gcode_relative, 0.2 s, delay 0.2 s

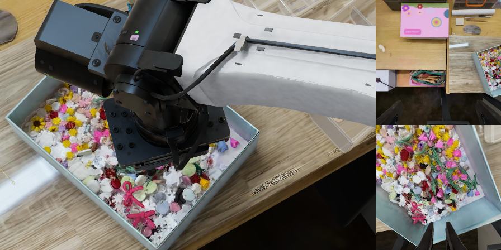R 265 -20 84, -2 1 -100, -25 -97 -1, 17. L 273 278 313, 46 2 -89, 2 -100 -1, 95. Camera 58 74 844, 27 -15 -95, -50 -87 0

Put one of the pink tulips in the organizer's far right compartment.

T1 G91 G1 X0.5 Y1.3 Z-7.7 A-0.2 B-0.1 C0.1 S16.5
